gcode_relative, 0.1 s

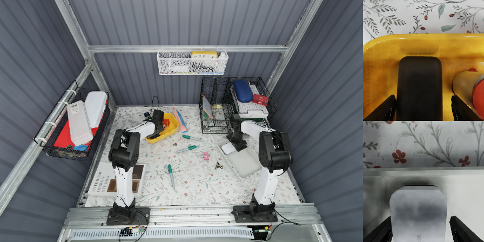R 371 -293 29, 7 -16 -98, -91 -41 0, 70. L 487 233 42, 50 26 -83, 50 -87 3, 73. Camera -123 55 895, 63 -1 -78, -2 -100 0

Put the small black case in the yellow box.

T1 G91 G1 X0.1 Y0.2 Z12.2 A0.0 B-0.2 C0.0 S69.5
T2 G91 G1 X1.7 Y-1.2 Z15.2 A-0.1 B-0.9 C-0.3 S72.3
